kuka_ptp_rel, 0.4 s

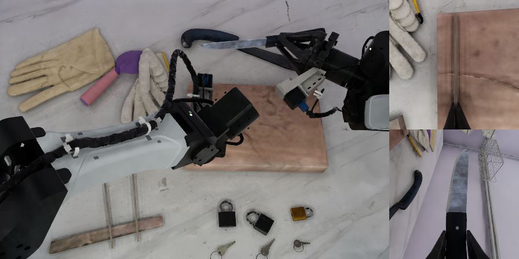R joints -4 117 53 62 -60 -101, 469 -188 155, 55 83 -3, -12 12 99, 26. L joints -54 116 81 -34 -26 -44, 324 -20 50, 53 0 -85, -8 -100 -5, 2. Camera -1 1 723, 44 -2 -90, -1 -100 2

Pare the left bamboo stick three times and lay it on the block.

R: GRIP(0.0)
L: PTP_REL {A1 0.23, A2 0.46, A3 -2.00, A4 2.93, A5 -0.18, A6 -0.13}
L: GRIP(0.0)
